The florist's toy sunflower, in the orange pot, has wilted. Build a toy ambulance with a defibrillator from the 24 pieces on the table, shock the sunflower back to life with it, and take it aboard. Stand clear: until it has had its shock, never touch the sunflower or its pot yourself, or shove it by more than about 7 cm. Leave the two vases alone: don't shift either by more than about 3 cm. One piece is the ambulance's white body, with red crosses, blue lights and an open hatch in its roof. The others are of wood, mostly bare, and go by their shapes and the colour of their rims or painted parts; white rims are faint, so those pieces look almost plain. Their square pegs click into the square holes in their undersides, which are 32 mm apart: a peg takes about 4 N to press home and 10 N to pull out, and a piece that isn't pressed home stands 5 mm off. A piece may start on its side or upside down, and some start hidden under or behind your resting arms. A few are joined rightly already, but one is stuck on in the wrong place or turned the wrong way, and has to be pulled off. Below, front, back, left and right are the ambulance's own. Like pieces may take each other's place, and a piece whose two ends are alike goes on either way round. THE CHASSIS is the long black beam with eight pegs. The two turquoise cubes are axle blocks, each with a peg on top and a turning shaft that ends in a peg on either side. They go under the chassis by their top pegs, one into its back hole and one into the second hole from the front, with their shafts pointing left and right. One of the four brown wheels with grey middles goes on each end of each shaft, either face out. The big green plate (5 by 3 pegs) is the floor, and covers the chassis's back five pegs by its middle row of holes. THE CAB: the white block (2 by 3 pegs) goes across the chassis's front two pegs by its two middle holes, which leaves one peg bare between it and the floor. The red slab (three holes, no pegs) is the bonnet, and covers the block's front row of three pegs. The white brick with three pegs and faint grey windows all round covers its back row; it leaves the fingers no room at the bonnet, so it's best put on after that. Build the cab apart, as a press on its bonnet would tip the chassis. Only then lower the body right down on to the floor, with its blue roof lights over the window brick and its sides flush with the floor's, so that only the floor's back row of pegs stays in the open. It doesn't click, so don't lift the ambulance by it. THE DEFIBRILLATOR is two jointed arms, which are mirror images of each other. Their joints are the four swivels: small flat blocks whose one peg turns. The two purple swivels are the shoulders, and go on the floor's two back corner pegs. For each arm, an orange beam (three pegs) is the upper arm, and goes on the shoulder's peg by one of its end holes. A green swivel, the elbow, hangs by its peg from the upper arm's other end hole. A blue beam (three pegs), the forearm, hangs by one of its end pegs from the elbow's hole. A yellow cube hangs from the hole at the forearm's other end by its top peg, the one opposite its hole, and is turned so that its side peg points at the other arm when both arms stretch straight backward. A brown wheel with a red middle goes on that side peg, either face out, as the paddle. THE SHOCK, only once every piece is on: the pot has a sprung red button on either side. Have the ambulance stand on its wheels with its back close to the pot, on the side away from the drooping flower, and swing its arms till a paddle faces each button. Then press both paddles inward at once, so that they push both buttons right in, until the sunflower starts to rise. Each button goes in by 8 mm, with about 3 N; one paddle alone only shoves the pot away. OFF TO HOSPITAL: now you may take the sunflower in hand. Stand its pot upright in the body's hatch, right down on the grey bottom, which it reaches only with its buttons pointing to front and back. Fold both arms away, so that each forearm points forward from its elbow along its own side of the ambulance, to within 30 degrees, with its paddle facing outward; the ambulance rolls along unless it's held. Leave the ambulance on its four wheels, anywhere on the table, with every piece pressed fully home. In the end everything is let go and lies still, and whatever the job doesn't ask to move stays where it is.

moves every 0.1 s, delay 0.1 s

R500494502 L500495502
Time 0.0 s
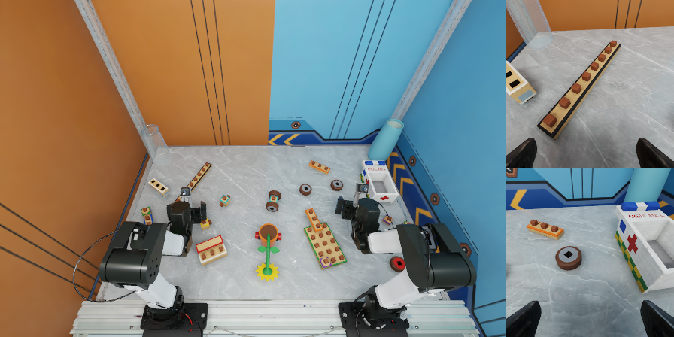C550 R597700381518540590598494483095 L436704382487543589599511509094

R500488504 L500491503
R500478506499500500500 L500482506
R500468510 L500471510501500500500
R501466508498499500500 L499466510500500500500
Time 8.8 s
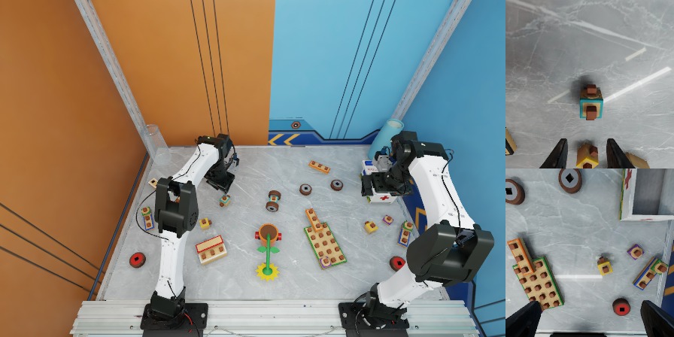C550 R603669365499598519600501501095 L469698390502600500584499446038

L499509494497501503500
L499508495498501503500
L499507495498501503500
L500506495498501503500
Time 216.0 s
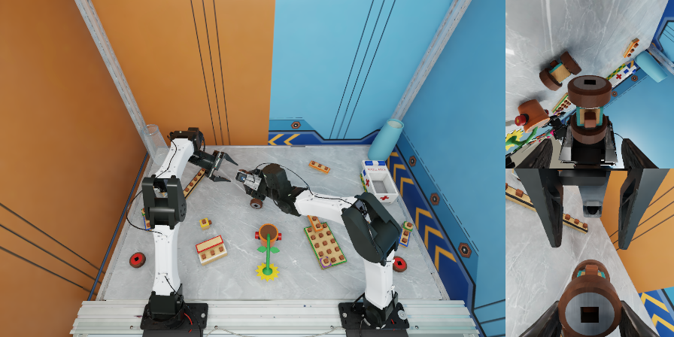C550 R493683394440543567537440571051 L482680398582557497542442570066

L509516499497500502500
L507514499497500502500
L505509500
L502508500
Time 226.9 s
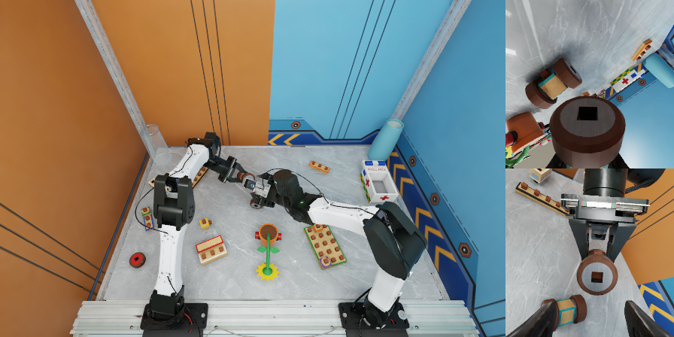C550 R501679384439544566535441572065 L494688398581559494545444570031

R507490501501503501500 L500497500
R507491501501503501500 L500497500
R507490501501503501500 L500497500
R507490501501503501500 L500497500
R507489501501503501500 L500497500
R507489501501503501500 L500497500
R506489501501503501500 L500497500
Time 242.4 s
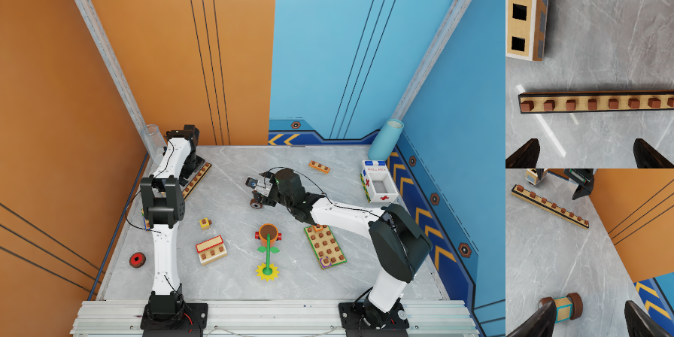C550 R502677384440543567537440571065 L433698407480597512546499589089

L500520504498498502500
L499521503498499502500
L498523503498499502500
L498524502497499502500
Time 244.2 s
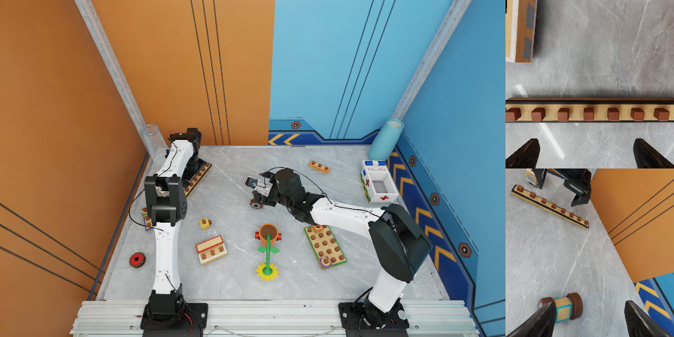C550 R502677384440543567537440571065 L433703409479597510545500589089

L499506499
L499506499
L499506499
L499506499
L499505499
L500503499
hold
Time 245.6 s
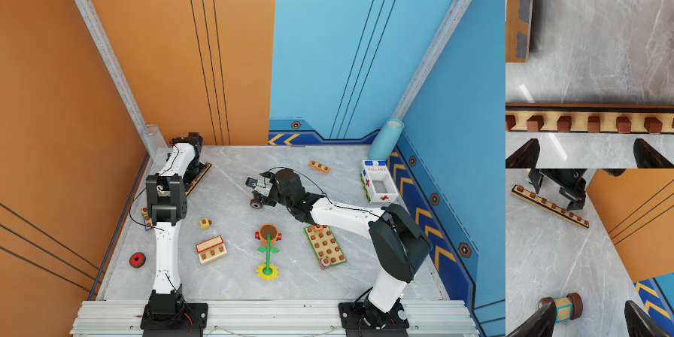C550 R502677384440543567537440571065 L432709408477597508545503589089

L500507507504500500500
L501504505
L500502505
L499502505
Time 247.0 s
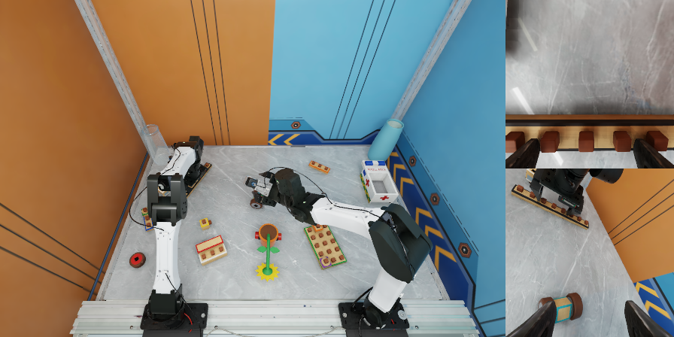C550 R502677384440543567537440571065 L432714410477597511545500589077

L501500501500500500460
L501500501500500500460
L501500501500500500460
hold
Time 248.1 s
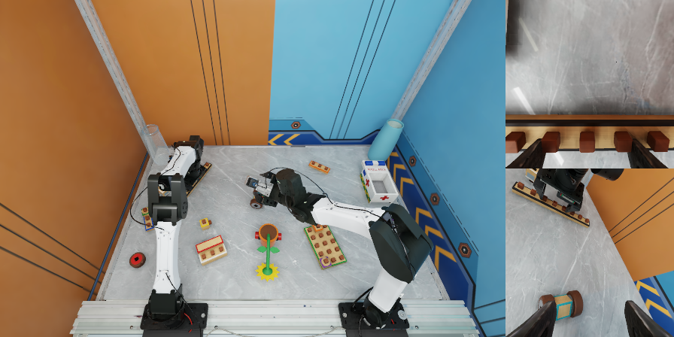C550 R507679383442546567537441572065 L432713410477597510545501589077

R555492486502498501500 L548462486500529499490
R553489485504497502500 L563456483501537498490
R545492485503495502500 L570454480501542496490
R539497484502495501500 L570455482502544495490
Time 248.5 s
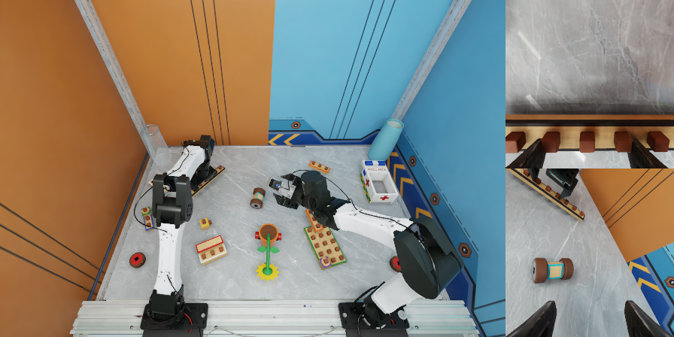C550 R524678381444545569540441571065 L445709406479597512567506574077

R527499486502494501500 L567459482502544495490
R519501486501494500500 L566462480502544496490
R509501488501495500500 L566462480502544496490
R503502489500495500500 L567462479502544496490
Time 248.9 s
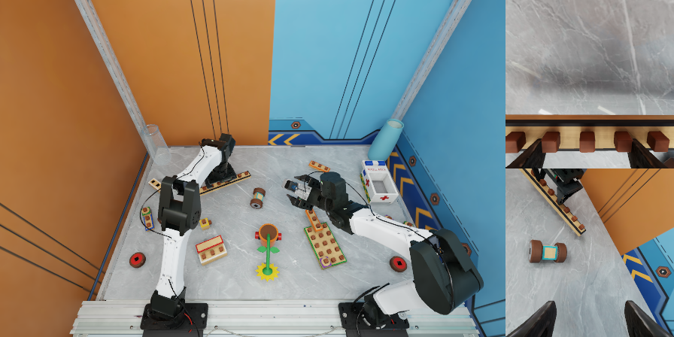C550 R534677380442543569539440570065 L470701400488598518594505533077

R500503490500496500500 L567460479503544496490
R500503491500497500500 L567456481504544495490
R501503492 L557466484505538495490
R501503492 L547479486505532494490
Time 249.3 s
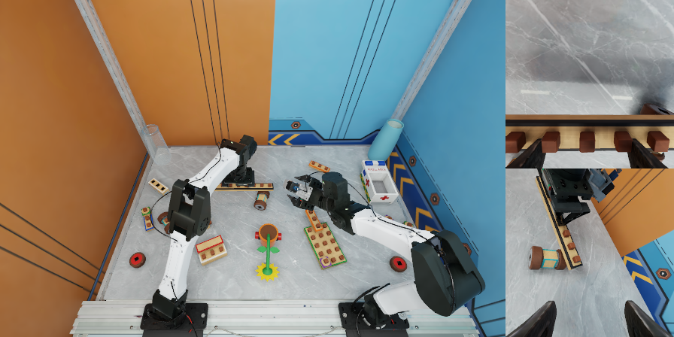C550 R534677379441543569538440570065 L490696394497598520600505491077

R501503492 L527492491504521495490
R501503492 L514497497504512495490
R501503492 L507489502505506494490
R501502492 L508482504506503493490
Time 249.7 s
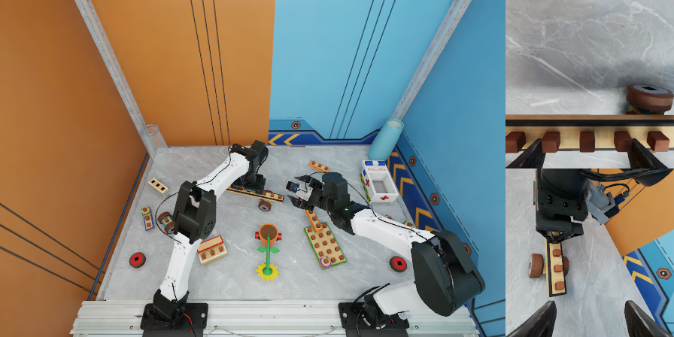C550 R534677379441543568538440571065 L495701391499598518597505475077

R500500494 L508478504506502493490
R500499496 L506478502505502493490
R500499496 L506478502505502493490
R500499496 L506478502505502493490
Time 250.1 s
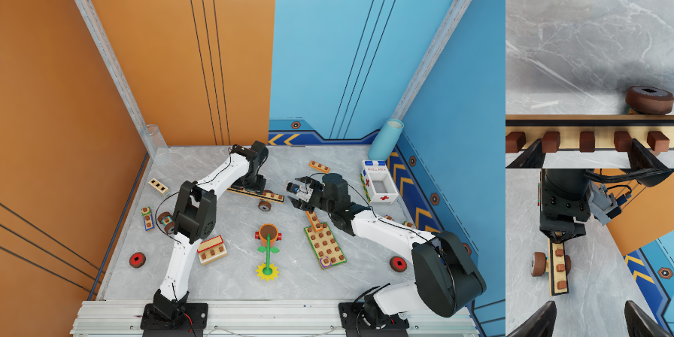C550 R534677378441543568538441571065 L496701391500598519596505474077

R500499496 L506478501505501494490
R500499496 L505478501505501494490
R500499496 L505478501505501494490
R500500498 L505478501505501494490
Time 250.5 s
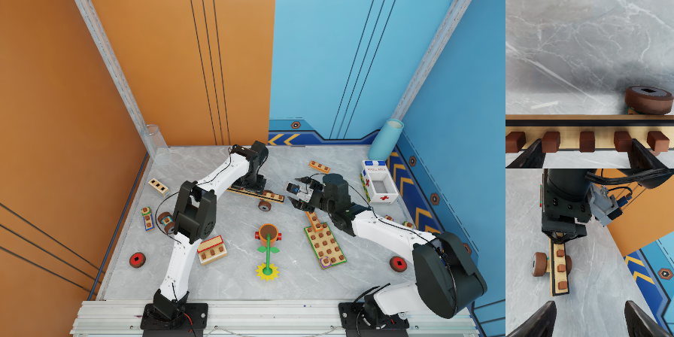C550 R534677378440543568537440571065 L496701392500598519596505474077

L505478501505501494490
L505478501505501494490
L505479502504501494490
L504482502504501495490
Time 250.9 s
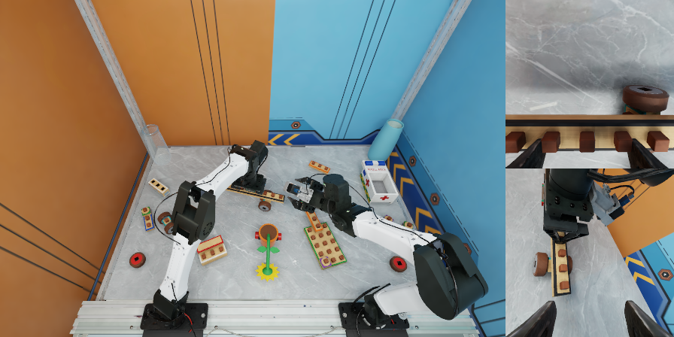C550 R534677377440543567537440571065 L497698391503598521596503474077

L503490502502500497490
L501497501
hold
hold
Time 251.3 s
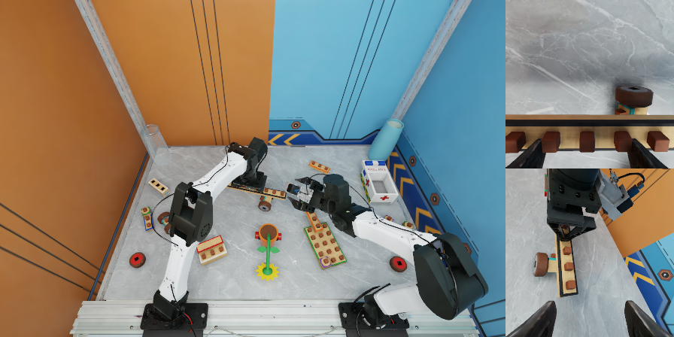C550 R534677377440543567537440571065 L497696392505597523596501473077

R497504502495500498529 L489497498
R493507503490500496529 L477495496
R487513506482501493516 L458491492
R482518509476502490500 L446486493
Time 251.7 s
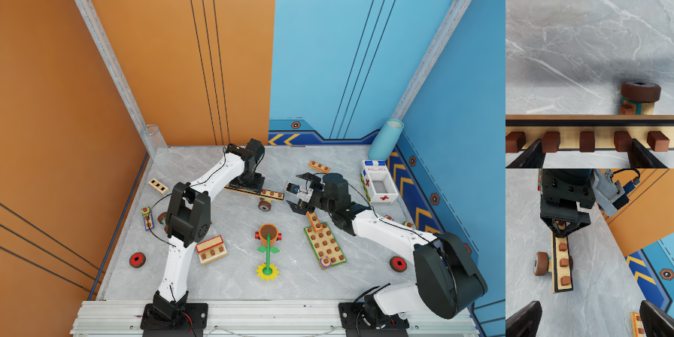C550 R533676379441546566536442573093 L491696389505598521597501474077

R480527507471503487500 L440483492
R482534503468504484500 L441484492503502499490
R486538500468504482500 L442487491502504499490
R490538498468505481500 L443489490501504499490
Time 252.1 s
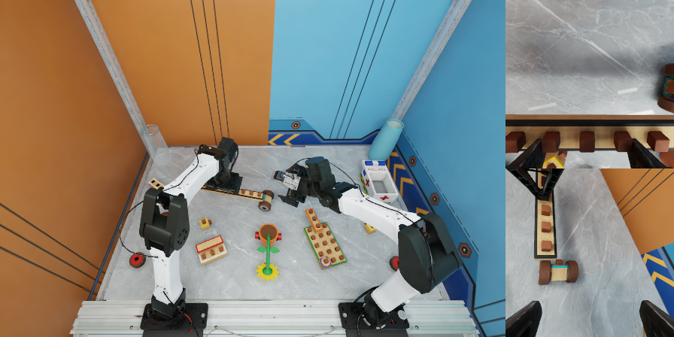C550 R526679384445562555532454583093 L472691386504597523597501477077

R492537495469505481500 L449491491501505499490
R493535493470505481500 L455493491500505499490
R495533490472504481500 L469495493500505499490
R497532489473504480500 L478498494499505499490
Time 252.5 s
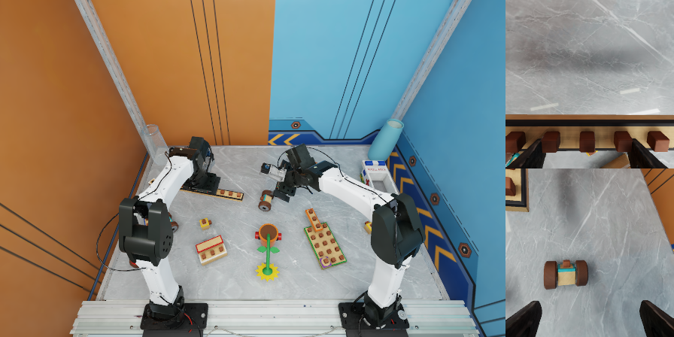C550 R519685389455580540529471591093 L454688384504597524597501477077

R499530487475504480500 L490500495499504499490
R500529486476503481500 L497502495498504499490
R502530484477503481500 L501502496498503499490
R503530483478503481500 L502502497
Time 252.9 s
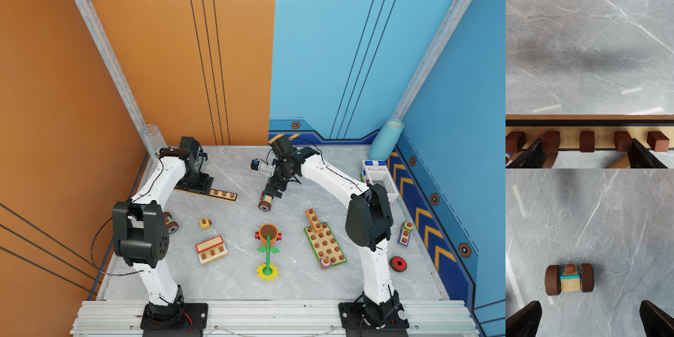C550 R514689392466591525527484595093 L449687383505597525597501474077

R505532482479502482500 L502502497
R506534480480502482500 L501502497
R509536478482501484500 L501502497
R510536478484501485500 L501502497
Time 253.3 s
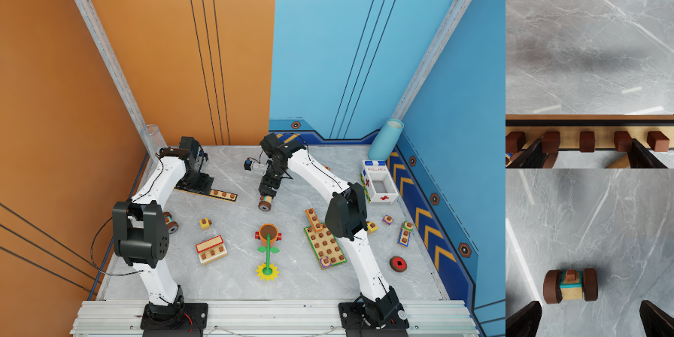C550 R511696393474596515527493596093 L450687383505597524596501474077

R512529477486501487500 L501502497
R510519481490501490500 L501502497
R509512483492501492500 L501502497
R508510485493501493500 L501501498
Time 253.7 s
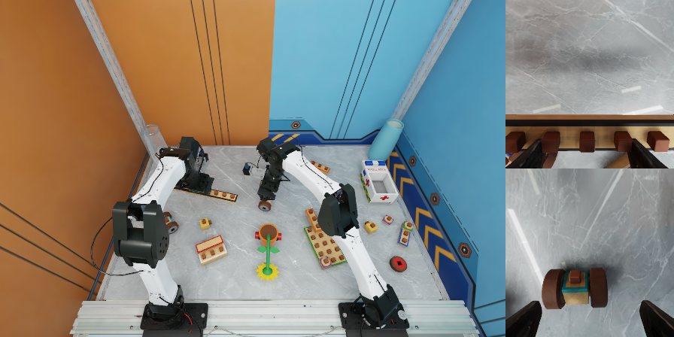C550 R512700391479597509528497596093 L450687383506597524596501473077

R508510485493501493500
R508510485494500493500
R507509486494500493500
R507510486494500493500
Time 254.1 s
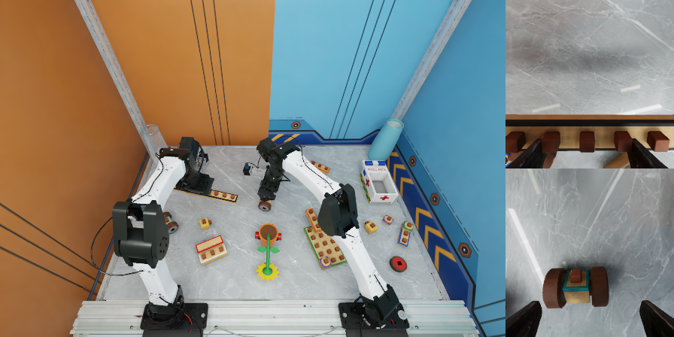C550 R512700391479597508528498596093 L450687382506597523596500473077

R507509486494500493500
R507510486494500493500
R507510486494500493500
R507509486494500493500
R507510486494500493500
R507509486494500493500
R507509487494500493500
R507510486494500493500
R507510487494500493500
R507512486494500493500
R507512486494500493500
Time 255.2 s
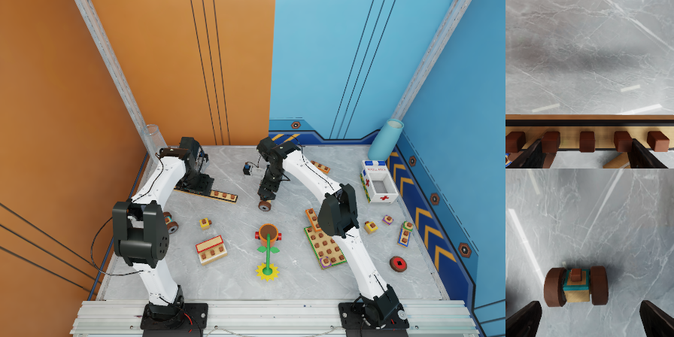C550 R512700391479597508528498596093 L450687382506597523596500473077

R507512486494500493500
R507512486494500493500
R507512486494500493500
R507512487494500493500
R506511489494500495500
R505508493496501496500
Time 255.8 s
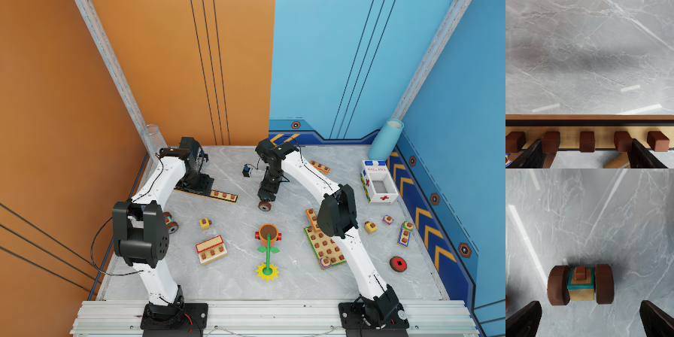C550 R513701389482598506527499596093 L450687382506597523596500473077

R504503497
R503500498
R502499498
R502499498
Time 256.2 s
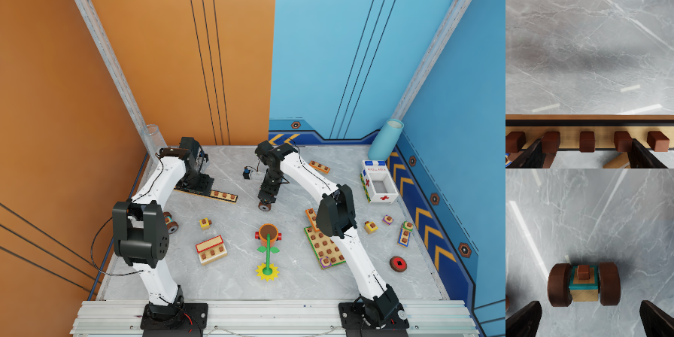C550 R513703388485599504528500596093 L450687382506597523596500473077

R498504497499499498500
R495508496498499497500
R493514496498499497500
R495518495498499496500
R499514495498500497500
R501513498
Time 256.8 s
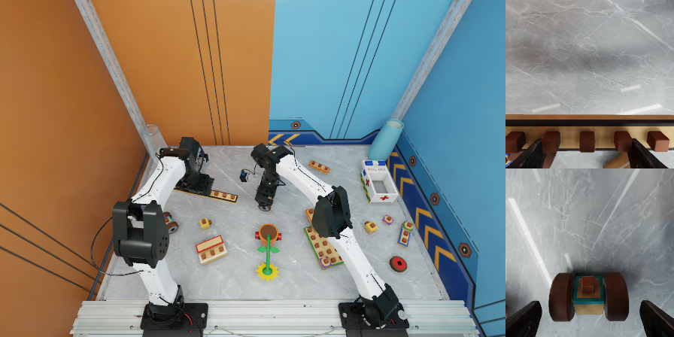C550 R511706387487599503526500596093 L450687382506597523596500473077

R502513499
R501513500
R500510501
R499508502
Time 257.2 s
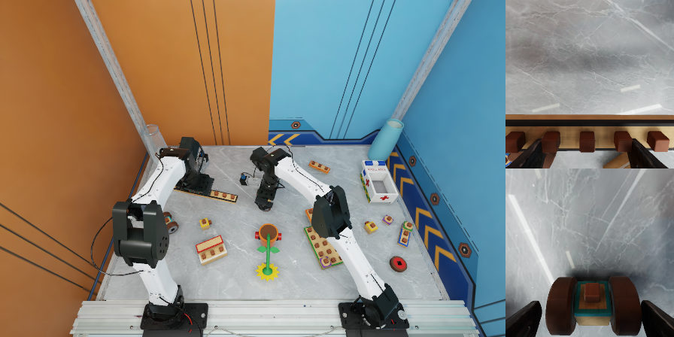C550 R511710387488599502527501596093 L450687382506597523596500473077

R499508502
R499507501
R500505500
hold
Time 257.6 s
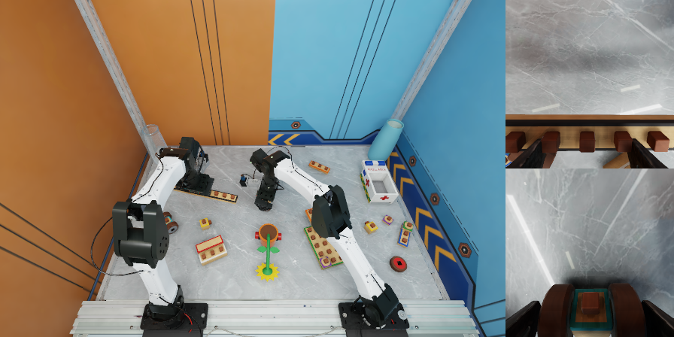C550 R511712387488599502527501596093 L450687382506597523596500473077

hold
hold
hold
hold
R500501499500500500460
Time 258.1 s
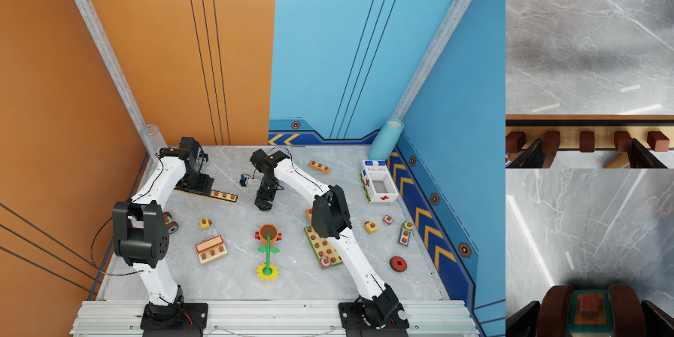C550 R511712387488599502527501596093 L450687382506597523596500473077

R500501500500500500460
R500500499499500500460
R500500499499500500460
R500500499500500500460
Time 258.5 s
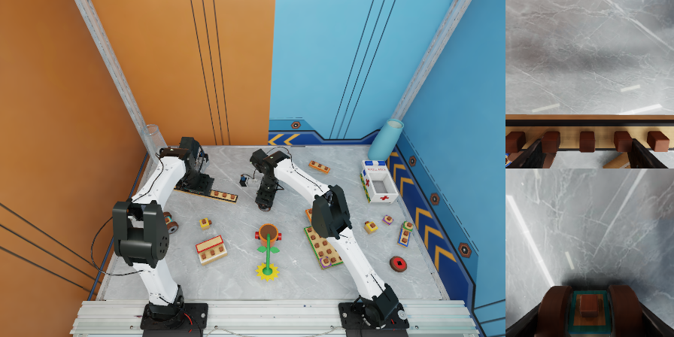C550 R511713387488599503527501596076 L450687382506597523596500473077

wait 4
R500491499501500502490
R500482500503500504490
R499478500504501507490
R498474501505502510490
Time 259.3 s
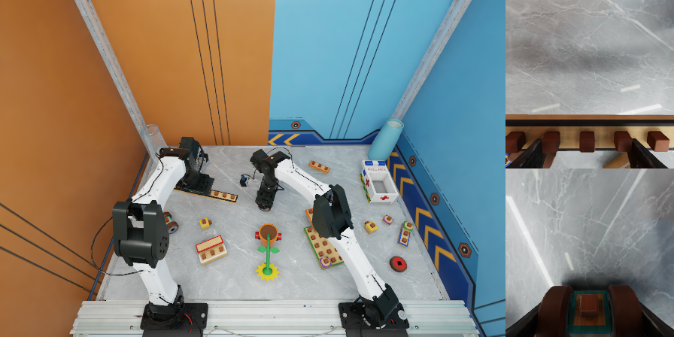C550 R511712387487599504527500596076 L450687382506597523596500473077

R497473501505502513490
R494472505506503516490
R490471508507503518490
R489471511508503520490
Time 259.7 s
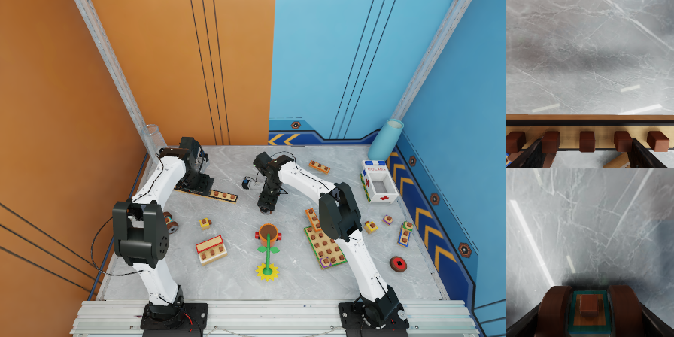C550 R512712383483598504528501596076 L450687382506597523596500473077

R490471513508503520490
R490472513508503521490
R488471513509503521490
R487470512509503522490
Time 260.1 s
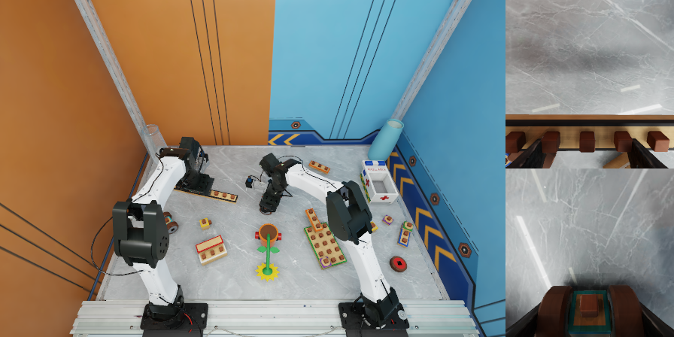C550 R512712383470595507532503595076 L450687382506597523596500473077

R486469512509502522490
R486469513508501522490
R487469514509501522490
R487469514509501522490
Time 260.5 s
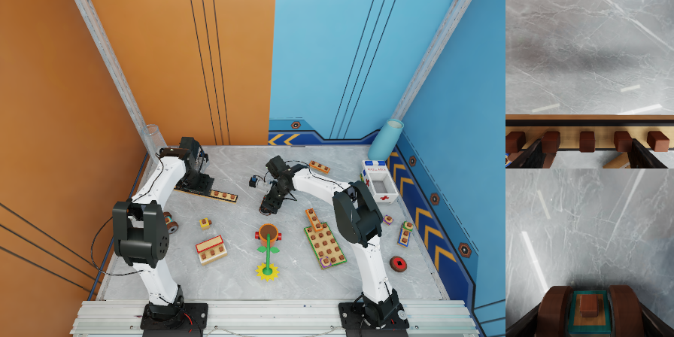C550 R512712383460591511534504594076 L450687382506597523596500473077

R487469513509500522490
R486468513509500523490
R487468512509499523490
R487468512510499523490
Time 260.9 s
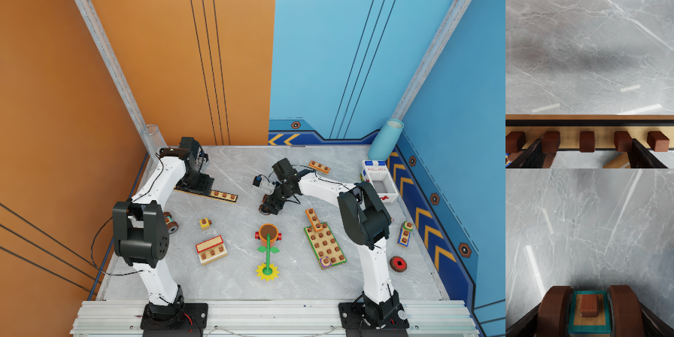C550 R511711383447583515536506593076 L450687382506597523596500473077

R487468512510498522490
R486467512510498522490
R487467511510497522490
R488467510510497522490
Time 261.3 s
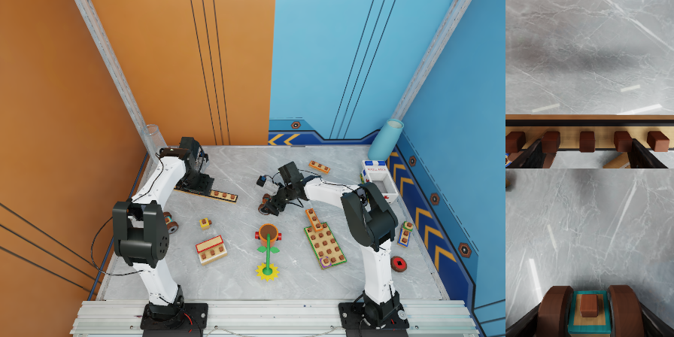C550 R511711383436575518535508593076 L450687382506597523596500473077

R488467510510497522490
R488466510511496522490
R488466510511496521490
R489466509511495521490
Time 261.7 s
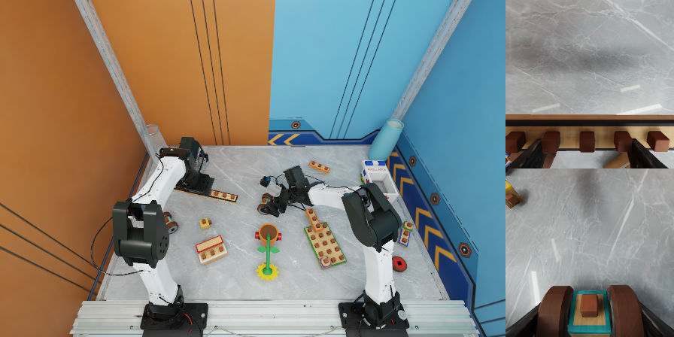C550 R510710383428566520534509594076 L450687382506597523596500473077

R490466509511495521490
R491465509512494521490
R491465510513494521490
R491466510513493520490
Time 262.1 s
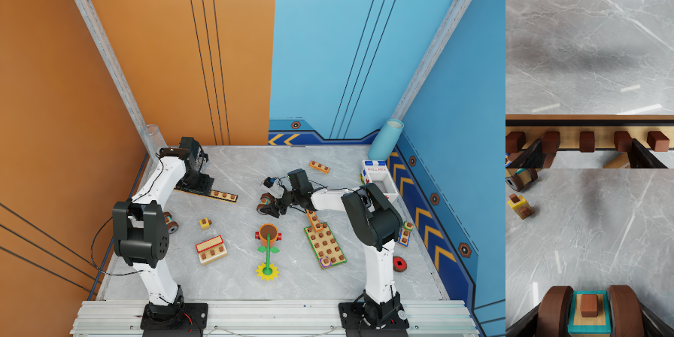C550 R509709383419554520530510595076 L450687382506597523596500473077

R492469509513493520490
R493473508512492519490
R494480506511492518490
R495485505510492516490
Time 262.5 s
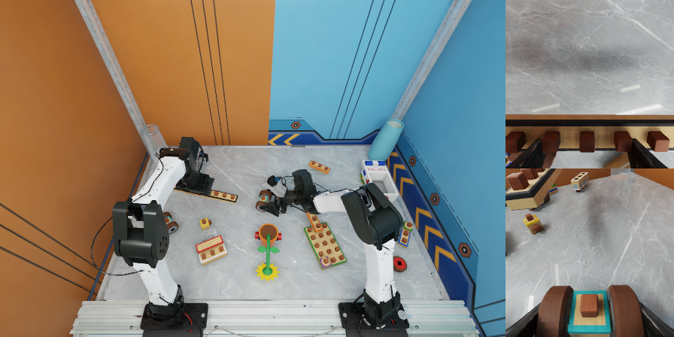C550 R508705384411541520525507596076 L450687382506597523596500473077

R496489504510493514490
R496490504509494512490
R497491505509495510490
R498492505508496508490
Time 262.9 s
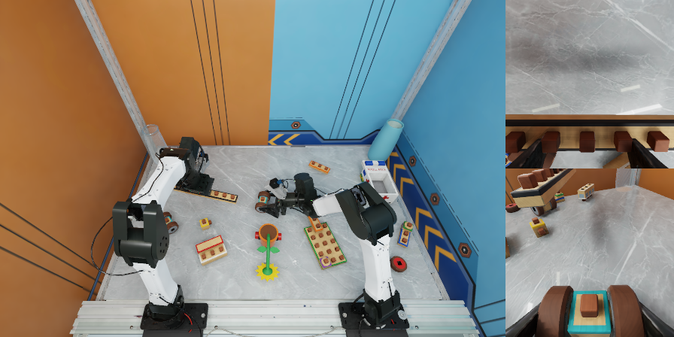C550 R507707383408534518521506598076 L450687382506597523596500473077

R499493506507497507490
R500494505506497506490
R500494505506497505490
R501492505505498505490
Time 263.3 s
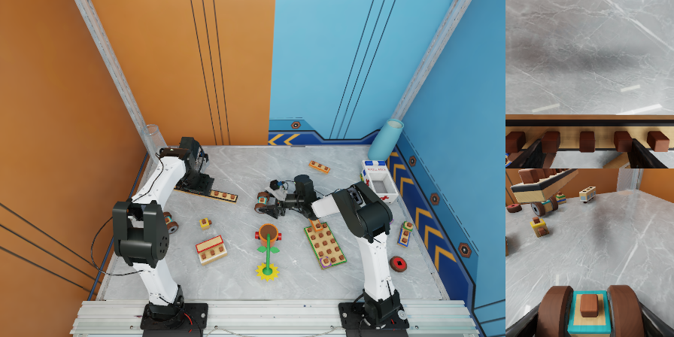C550 R506709383407532518520505598076 L450687382506597523596500473077

R500490505505498505490
R501490505505498505490
R500490505505498504490
R501491504505498504490
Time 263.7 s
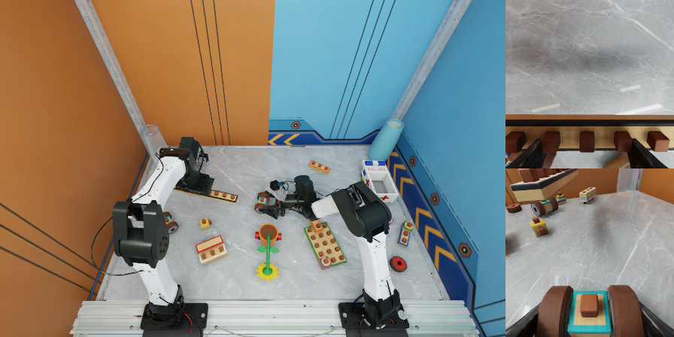C550 R506709383407531518520504598076 L450687382506597523596500473077

R501491504504498504490
R501491504504498504490
R500490505504498504490
R501490505505498504490
R501490505505498504490
R500490505505498504490
R500490505505498504490
R501490505505498504490
R501490505505498504490
R501490505504498504490
R500490505504498504490
R500490505504498504490
R500491505505498504490
R501490505505498504490
R501490504505498504490
R500490504504498504490
R500490505505498504490
R500490505505498504490
R500490505505498504490
R500490505505498504490
R500493505505498504490
R500496505505497504490
R501499504505498504490
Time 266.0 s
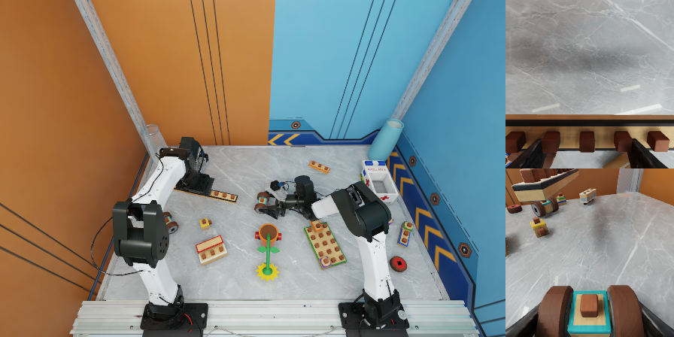C550 R506709383406530518520504598076 L450687382506597523596500473077

R500500504505498504490
R500499504505498504490
R500501504504498503490
R500503503502499502490
